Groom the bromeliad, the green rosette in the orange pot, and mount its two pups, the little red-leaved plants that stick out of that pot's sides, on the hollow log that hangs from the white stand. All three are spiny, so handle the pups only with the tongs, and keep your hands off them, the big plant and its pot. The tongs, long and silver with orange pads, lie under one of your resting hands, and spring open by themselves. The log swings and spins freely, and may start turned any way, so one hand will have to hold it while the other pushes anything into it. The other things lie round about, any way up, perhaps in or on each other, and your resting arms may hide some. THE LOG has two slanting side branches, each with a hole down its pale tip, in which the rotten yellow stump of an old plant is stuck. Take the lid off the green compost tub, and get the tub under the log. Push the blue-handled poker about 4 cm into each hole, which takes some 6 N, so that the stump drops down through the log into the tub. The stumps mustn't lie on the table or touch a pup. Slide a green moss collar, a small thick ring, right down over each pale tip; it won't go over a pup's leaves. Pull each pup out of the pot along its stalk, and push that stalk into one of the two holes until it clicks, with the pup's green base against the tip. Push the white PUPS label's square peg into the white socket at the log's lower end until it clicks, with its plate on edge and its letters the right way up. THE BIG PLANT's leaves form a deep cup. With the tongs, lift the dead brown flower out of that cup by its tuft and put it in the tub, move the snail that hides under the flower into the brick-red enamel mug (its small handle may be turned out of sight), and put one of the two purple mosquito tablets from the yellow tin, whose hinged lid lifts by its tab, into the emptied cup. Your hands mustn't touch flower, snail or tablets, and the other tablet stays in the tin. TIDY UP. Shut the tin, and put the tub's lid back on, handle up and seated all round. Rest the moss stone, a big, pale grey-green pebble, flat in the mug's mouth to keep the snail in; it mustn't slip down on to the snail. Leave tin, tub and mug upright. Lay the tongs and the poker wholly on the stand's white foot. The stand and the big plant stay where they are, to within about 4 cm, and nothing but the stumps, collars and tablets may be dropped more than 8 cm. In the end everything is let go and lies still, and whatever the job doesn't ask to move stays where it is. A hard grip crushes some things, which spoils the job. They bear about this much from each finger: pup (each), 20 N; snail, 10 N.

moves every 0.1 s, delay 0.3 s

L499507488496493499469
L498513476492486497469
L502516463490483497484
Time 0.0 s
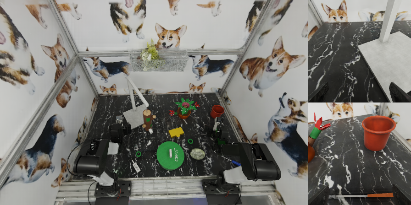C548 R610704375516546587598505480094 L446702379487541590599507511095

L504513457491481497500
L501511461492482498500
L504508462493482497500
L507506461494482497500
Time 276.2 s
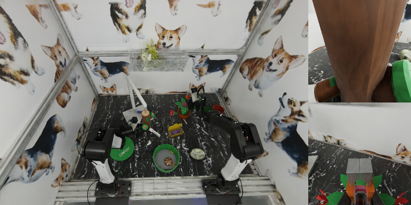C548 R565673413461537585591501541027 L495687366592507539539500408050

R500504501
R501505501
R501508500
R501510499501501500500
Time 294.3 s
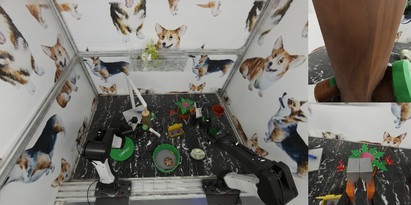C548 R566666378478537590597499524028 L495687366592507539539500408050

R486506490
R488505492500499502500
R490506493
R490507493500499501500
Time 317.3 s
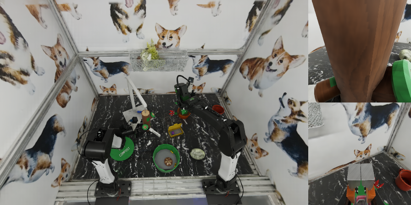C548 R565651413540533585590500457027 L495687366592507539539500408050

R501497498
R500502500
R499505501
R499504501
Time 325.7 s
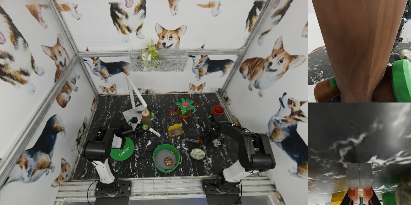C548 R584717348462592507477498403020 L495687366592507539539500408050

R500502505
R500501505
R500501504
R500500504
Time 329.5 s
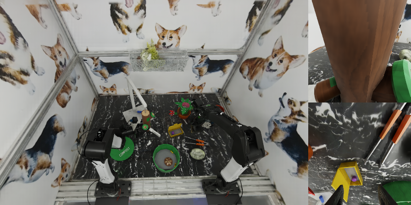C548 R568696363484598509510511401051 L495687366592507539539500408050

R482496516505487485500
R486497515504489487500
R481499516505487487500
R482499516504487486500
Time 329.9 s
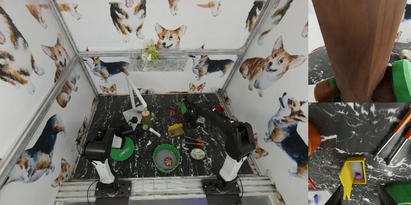C548 R561694368493599511522513403051 L495687366592507539539500408050

R484500515504489487500
R484501514504490488500
R489501511504491489500
R489500512504492490500
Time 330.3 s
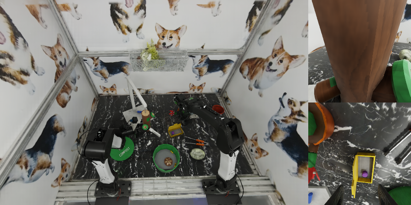C548 R553693374500599515535514408051 L495687366592507539539500408050

R490500510504492491500
R493501506503494492500
R496501505502495492500
R496501505502496493500
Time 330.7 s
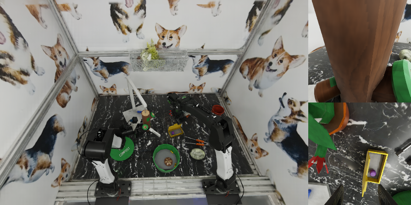C548 R547693378505598519544515411051 L495687366592507539539500408050

R495501506503496493500
R495502505503496493500
R495502505503496493500
R495502506503496494500
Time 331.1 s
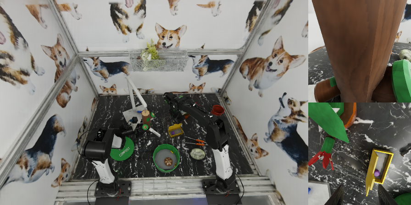C548 R544692380507598521548515414051 L495687366592507539539500408050

R498502504502497495500
R500501503502497495500
R501501501502498495500
R501501501502498496500
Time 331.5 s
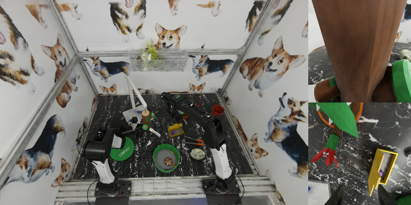C548 R542693382509597522551515415051 L495687366592507539539500408050

R501502501502498496500
R501502501501499496500
R501502501501499496500
R500502501
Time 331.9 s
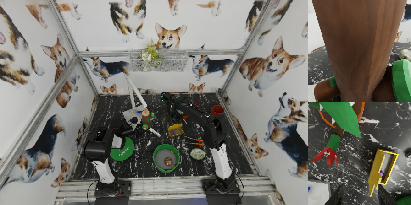C548 R542692382509597523552515416051 L495687366592507539539500408050

hold
hold
hold
hold
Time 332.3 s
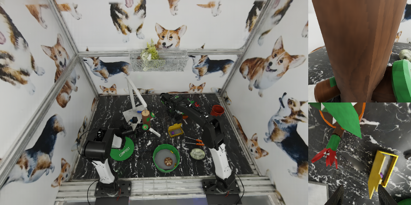C548 R542693382512596523553513416051 L495687366592507539539500408050

hold
hold
hold
R500500500500500501460
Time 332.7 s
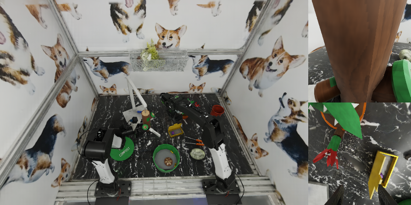C548 R542693382513596524553514417051 L495687366592507539539500408050

R500500500500500501460
R500500500500500501467
R500501499500500501487
hold
hold
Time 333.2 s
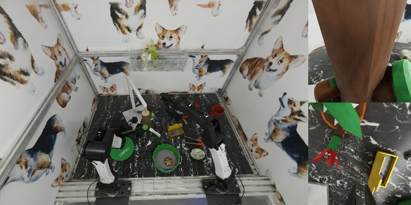C548 R542693382513596524553514417007 L495687366592507539539500408050

hold
hold
R498506502502501503500
R496514504503502505500
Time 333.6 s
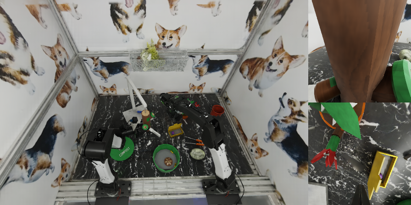C548 R542693382513596523554513416000 L495687366592507539539500408050

R498517498503502505500
R499511495503502505500
R501500489505502505500
R502492486506502506500
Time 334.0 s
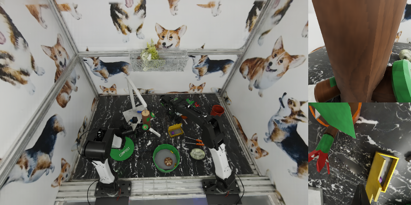C548 R543699381514597521554511416000 L495687366592507539539500408050

R502493482506502505500
R500496482505501505500
R499504483504501504500
R500508485504501503500
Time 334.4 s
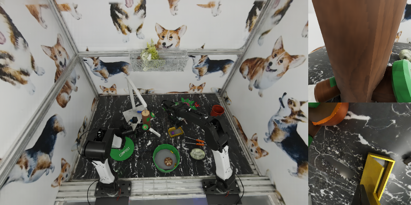C548 R545704376513597521553511416000 L495687366592507539539500408050

R498505490503502503500
R497504494503502503500
R496502498504502503500
R498504497503501502500
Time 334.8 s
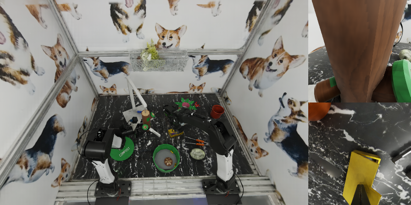C548 R548708369513597522553512416000 L496687366592507539539500408050

R498503497502501502500
R497498499503501502500
R497498500502501502500
R498499499
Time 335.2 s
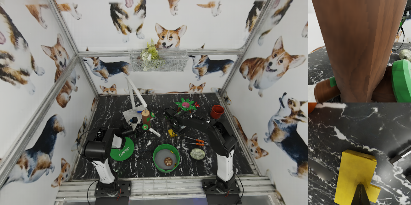C548 R548712367512597522553512416000 L496687366592507539539500408050

R498501499
R498504498
R498505498501501500500
R498505498
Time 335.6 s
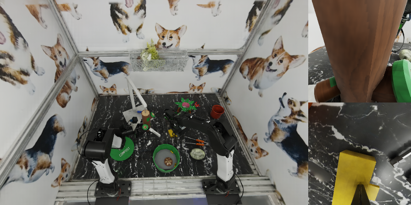C548 R548713367512597522553513416000 L496687366592507539539500408050

R498505498
R498505498
R498505498
R498505498
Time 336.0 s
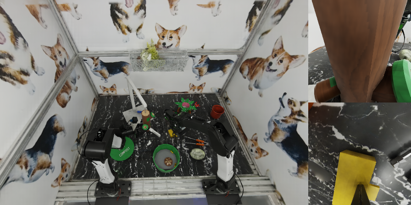C548 R548713366512597523553514416000 L496687366592507539539500408050

R498505498
R499505498
R499505498
R499505498
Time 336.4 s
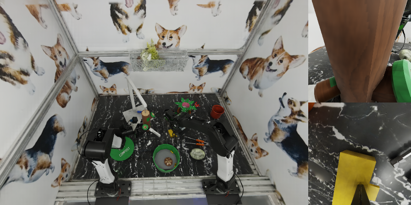C548 R548713366512596524553514416000 L496687366592507539539500408050

R499504498
R498504498
R499505498
R499504498
R501492496497499500540
R504479493496498499540
R503471495498495499540
R504466497501493500516
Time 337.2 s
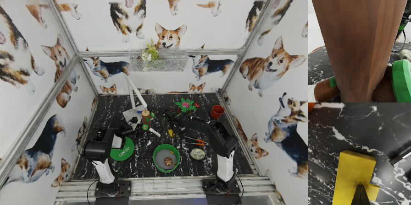C548 R548713367512596525552516416007 L496687366592507539539500408050

R501466504505489502508
R500468508509486503500
R505475506510482502500
R509482503511478500500
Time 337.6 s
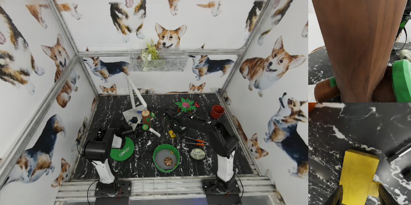C548 R548711366512596524555514417053 L496687366592507539539500408050

R512483503512475500500
R511480505514473501500
R511478507516473502500
R510478508516472502500
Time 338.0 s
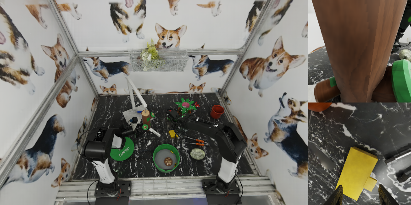C548 R550708364506595530568518429053 L496687366592507539539500408050

R509480507516472502500
R508480508517471502500
R508480507517471502500
R506479506517471502500
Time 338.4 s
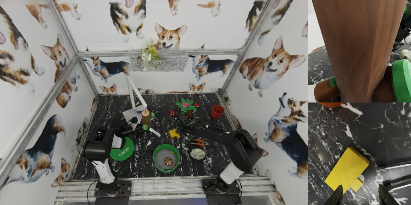C548 R555707361497592539583524449053 L496687366592507539539500408050

R505478506518470502500
R505479505518470502500
R506479504518469502500
R505479504518469502500
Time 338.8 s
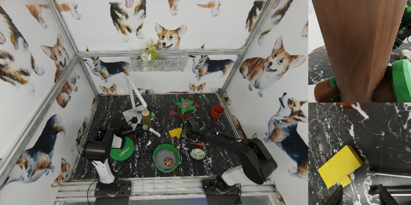C548 R560707359486588546592528474053 L496687366592507539539500408050

R504479503518468502500
R504479502518468502500
R504480500519468502500
R504480499519468502500
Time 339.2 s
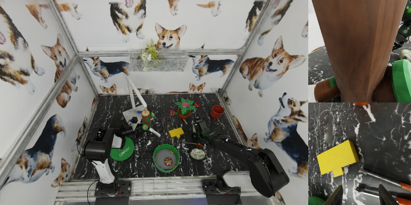C548 R565706357473583549595531501053 L496687366592507539539500408050

R504481498519467502500
R505481497519467502500
R506481496520467502500
R506481495520467502500
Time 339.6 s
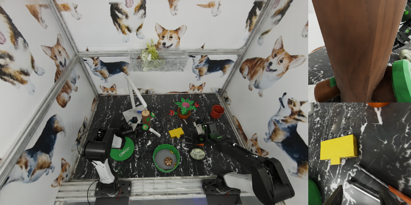C548 R570706355459577548591531528053 L496687366592507539539500408050

R506482493519467502500
R506485491518467502500
R507488491517468501500
R508486493518468502500
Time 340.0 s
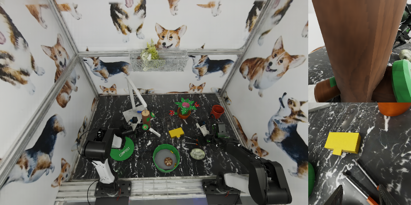C548 R575704354446571546581526553053 L496687366592507539539500408050

R509486495520469502500
R509489494520469502500
R510493493518470502500
R510494495517473503500
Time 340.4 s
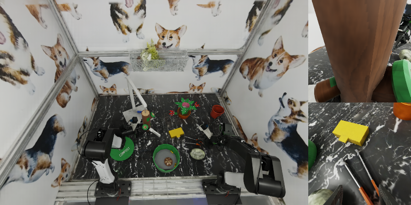C548 R580705351436567538564520574053 L496687366592507539539500408050

R506491497514479503500
R505491497512483504500
R505491498510486504500
R507493500508489504500
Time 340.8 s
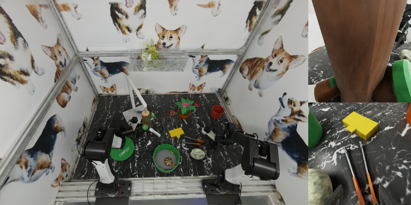C548 R585708349428563528544511589053 L496687366592507539539500408050

R506493501507491504500
R503490501506493504500
R504490502505494505500
R505491503504495505500
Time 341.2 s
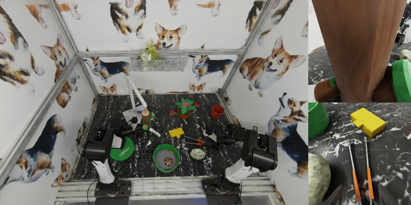C548 R587710348425562522531505595053 L496687366592507539539500408050

R507492503503495505500
R504491502503496505500
R502489502502498505500
R501488501502499504500
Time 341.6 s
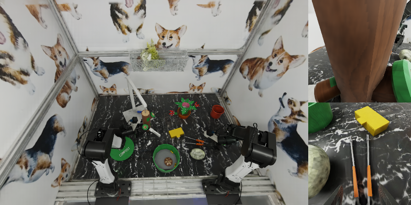C548 R589711348423561519525502597053 L496687366592507539539500408050

R501488502501500504500
R501488502501501504500
R501488503500501504500
R500490502500501504500
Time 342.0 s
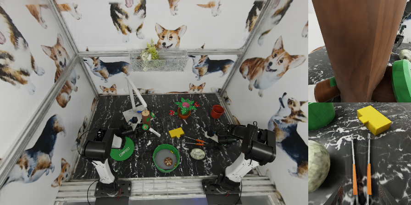C548 R589712348422560517521500598053 L496687366592507539539500408050

R499492501500501504500
R498496499
R499498499
hold
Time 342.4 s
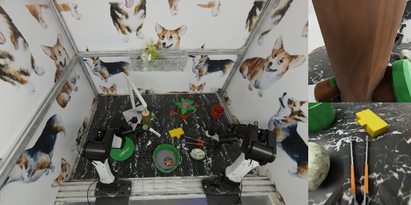C548 R590710349421559518522499598053 L496687366592507539539500408050

hold
hold
hold
R494509506501501499500
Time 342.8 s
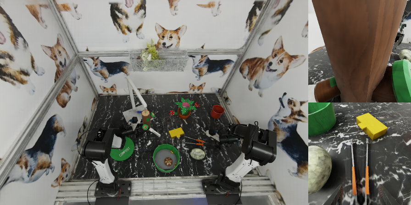C548 R589709349420557518522500597053 L496687366592507539539500408050

R489515511502501499500
R489516511
R486516507
R487514504500501500500
R487513502
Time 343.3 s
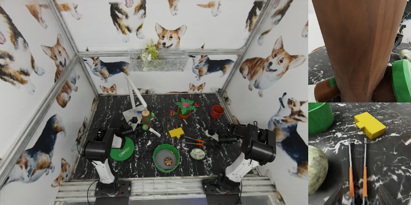C548 R588711350420557519523499597053 L496687366592507539539500408050

R489511502500500500500
R491510502
R491509501
R490509500500499500500
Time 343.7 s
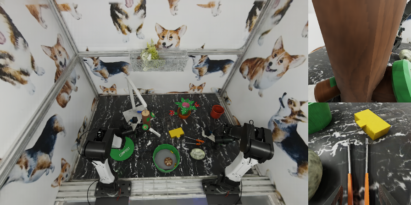C548 R585714351420557519523500597053 L496687366592507539539500408050

R490509500
R491509501
R493507500
R495505500
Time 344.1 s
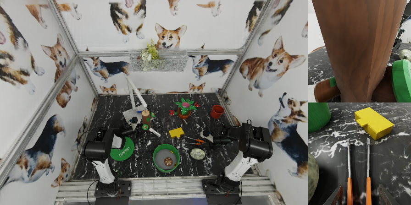C548 R582716351420557518522500597053 L496687366592507539539500408050

R496503500
R496503500
R496503499
R496503499
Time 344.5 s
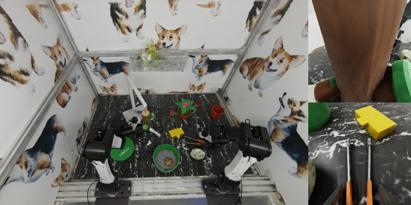C548 R581718351420557518522500598053 L496687366592507539539500408050

R497502499
R498501499
R500501500
hold
